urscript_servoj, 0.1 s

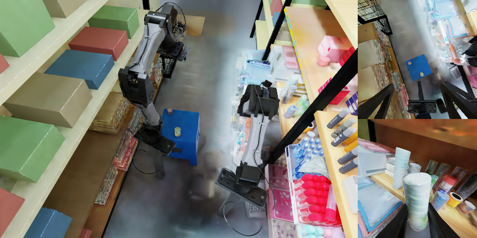R joints 19 136 68 62 65 -13, 521 -212 547, 68 -73 -6, -68 -66 31, 37. L joints 13 76 100 -84 7 10, 277 273 784, 50 -1 -87, 0 -100 2, 92. Camera -384 -143 1321, 53 31 -79, 52 -85 0
servoj([0.3340, 2.3702, 1.1888, 1.0773, 1.1348, -0.2192]) # right
rq_move(152) # right
servoj([0.2207, 1.3276, 1.7375, -1.4603, 0.1307, 0.1787]) # left
rq_move(0) # left

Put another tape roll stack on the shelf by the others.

servoj([0.2819, 2.4260, 1.2900, 1.1450, 1.2021, -0.1239]) # right
rq_move(255) # right
